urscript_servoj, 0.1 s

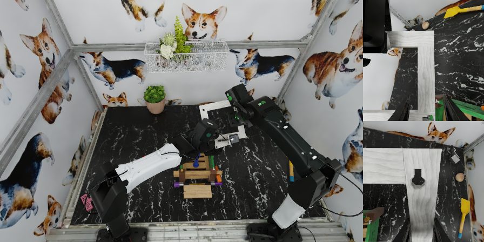R joints 26 96 105 -68 26 14, 388 -197 284, 59 -20 -78, 0 -97 25, 30. L joints -53 98 83 -18 -2 42, 308 -106 245, 52 -65 -55, -80 -15 -58, 44. Camera -130 61 891, 64 -1 -76, -3 -100 -1
servoj([0.4469, 1.6756, 1.8261, -1.1934, 0.4506, 0.2486]) # right
rq_move(174) # right
servoj([-0.9200, 1.7118, 1.4449, -0.3067, -0.0287, 0.7390]) # left
rq_move(135) # left

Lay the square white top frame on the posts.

rq_move(255) # right
servoj([-0.9131, 1.7751, 1.4669, -0.2648, -0.0225, 0.7442]) # left
